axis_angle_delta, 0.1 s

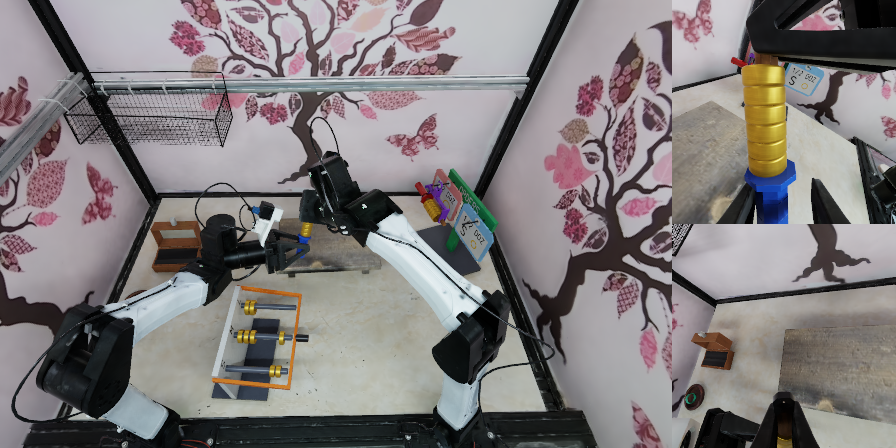R 409 -13 318, 69 37 -63, 15 -91 -38, 11. L 357 17 240, 30 -94 -15, -85 -34 41, 39. Camera -124 -51 889, 64 -2 -77, -2 -100 0

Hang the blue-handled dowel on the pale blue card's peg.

right position: -0.1 -0.1 0.7; rotation: 0.67 -0.73 -0.13 0.9; gripper: 0.0
left position: -1.1 2.8 -0.5; rotation: 0.57 0.76 -0.31 2.6; gripper: 4.0
